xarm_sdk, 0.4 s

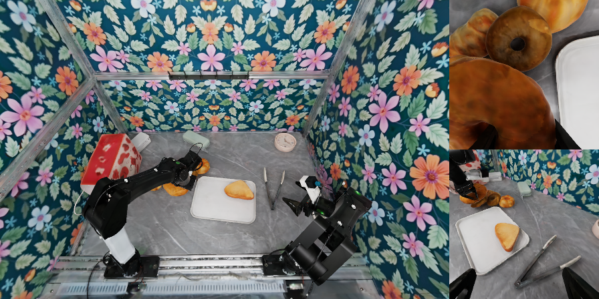R 216 -320 214, 66 67 -35, 71 -71 -1, 92. L 333 130 88, 33 12 -94, -27 -94 -21, 54. Camera -115 -55 884, 63 -1 -77, -1 -100 0
right.set_servo_cartesian([216.0, -319.8, 214.3, -178.9, -69.7, 44.1])
right.set_gripper_position(843)
left.set_servo_cartesian([333.2, 129.7, 87.6, -167.1, -16.3, -19.7])
left.set_gripper_position(499)

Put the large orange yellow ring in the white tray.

right.set_servo_cartesian([216.1, -319.7, 214.4, -178.9, -69.7, 44.1])
right.set_gripper_position(850)
left.set_servo_cartesian([341.2, 131.7, 107.8, -165.4, -19.6, -19.3])
left.set_gripper_position(451)
